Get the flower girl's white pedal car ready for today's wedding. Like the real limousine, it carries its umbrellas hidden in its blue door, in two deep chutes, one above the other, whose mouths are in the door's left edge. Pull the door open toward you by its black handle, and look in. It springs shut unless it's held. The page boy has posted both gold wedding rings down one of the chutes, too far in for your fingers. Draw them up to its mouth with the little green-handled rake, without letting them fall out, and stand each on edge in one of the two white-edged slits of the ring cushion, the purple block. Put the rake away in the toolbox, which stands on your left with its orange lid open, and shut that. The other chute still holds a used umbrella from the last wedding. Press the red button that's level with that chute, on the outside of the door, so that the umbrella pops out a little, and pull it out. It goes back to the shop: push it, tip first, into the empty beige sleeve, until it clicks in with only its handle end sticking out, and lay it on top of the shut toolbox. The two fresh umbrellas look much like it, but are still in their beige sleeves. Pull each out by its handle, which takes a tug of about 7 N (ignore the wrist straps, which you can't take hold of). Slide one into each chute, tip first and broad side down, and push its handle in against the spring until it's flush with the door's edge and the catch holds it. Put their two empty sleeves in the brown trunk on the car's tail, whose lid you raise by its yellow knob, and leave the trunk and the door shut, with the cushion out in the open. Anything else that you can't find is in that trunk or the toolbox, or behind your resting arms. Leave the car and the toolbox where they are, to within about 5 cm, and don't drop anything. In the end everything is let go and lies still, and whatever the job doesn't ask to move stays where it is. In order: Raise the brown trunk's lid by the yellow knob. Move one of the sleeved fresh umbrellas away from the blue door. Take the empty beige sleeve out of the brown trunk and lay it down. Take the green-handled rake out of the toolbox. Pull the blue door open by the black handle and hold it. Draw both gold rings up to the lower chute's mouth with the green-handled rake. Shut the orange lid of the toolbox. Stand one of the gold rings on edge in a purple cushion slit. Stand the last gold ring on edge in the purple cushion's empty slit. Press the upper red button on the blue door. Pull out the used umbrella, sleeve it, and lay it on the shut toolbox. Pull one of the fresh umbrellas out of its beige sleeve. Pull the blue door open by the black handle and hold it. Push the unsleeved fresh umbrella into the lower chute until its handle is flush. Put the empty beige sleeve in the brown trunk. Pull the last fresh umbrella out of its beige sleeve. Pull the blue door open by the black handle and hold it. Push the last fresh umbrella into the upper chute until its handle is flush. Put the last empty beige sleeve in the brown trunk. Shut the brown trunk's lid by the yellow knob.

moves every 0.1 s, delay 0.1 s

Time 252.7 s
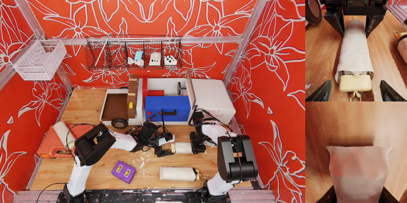C550 R559714341496600499499499400058 L529711340588547499499500400075

L508507500
L506505499
L504503498
L502502500500500500500
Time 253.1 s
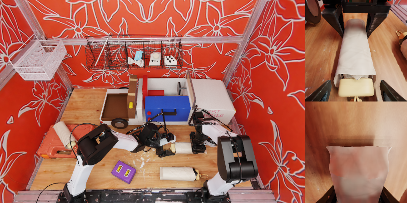C550 R559714341496600499499499400058 L531712340588547499499500400075

L500501501500499501500
hold
hold
hold
